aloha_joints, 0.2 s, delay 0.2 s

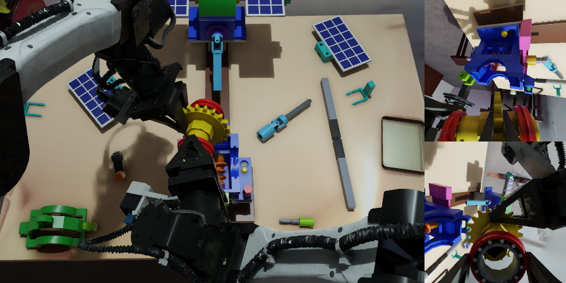R joints 73 109 48 20 62 -63, 261 21 254, 95 7 -31, 29 21 93, 61. L joints -26 130 104 -70 35 -103, 329 45 227, -33 -47 -82, 94 -24 -25, 10. Camera 12 -7 856, 41 0 -91, -1 -100 -1
[-0.452, 2.268, 1.812, -1.229, 0.605, -1.805, 0.11, 1.266, 1.909, 0.846, 0.348, 1.077, -1.107, 0.65]

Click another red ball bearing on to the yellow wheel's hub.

[-0.452, 2.268, 1.812, -1.228, 0.605, -1.805, 0.00, 1.262, 1.911, 0.840, 0.363, 1.031, -1.120, 0.21]
